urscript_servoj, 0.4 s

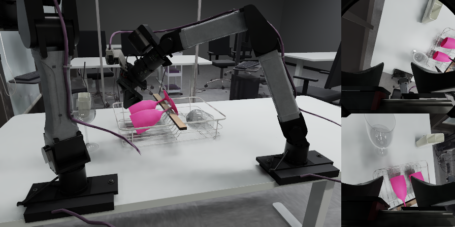R joints 60 115 98 -23 -4 -28, 278 162 168, 32 69 -65, 94 -14 32, 87. L joints 33 85 112 -86 5 10, 243 456 326, 47 19 -86, 36 -93 -1, 87. Camera -539 190 401, 92 -21 -34, -22 -98 0
servoj([1.0497, 2.0092, 1.7018, -0.4050, -0.0645, -0.4862]) # right
rq_move(1) # right
servoj([0.5712, 1.4849, 1.9471, -1.5034, 0.0882, 0.1809]) # left
rq_move(1) # left

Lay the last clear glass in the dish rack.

servoj([1.1044, 1.9177, 1.3749, 0.1070, -0.0864, -0.2270]) # right
rq_move(0) # right
rq_move(0) # left
